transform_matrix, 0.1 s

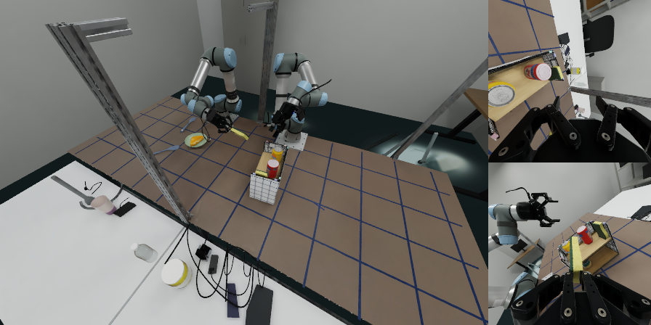R 502 67 336, -7 93 -37, 81 -17 -57, 14. L 545 328 430, 80 -18 -58, 55 -18 82, 80. Camera 1221 500 955, -60 -30 -74, -45 89 1
right matrix: 0.587 0.807 -0.067 0.502 0.334 -0.166 0.928 0.067 0.737 -0.567 -0.367 0.336; gripper: 0.014
left matrix: 0.246 0.551 0.797 0.545 0.968 -0.179 -0.175 0.328 0.046 0.815 -0.578 0.430; gripper: 0.080

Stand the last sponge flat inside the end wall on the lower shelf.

right gripper: 0.000
left matrix: 0.248 0.548 0.799 0.545 0.968 -0.180 -0.177 0.329 0.047 0.817 -0.575 0.432
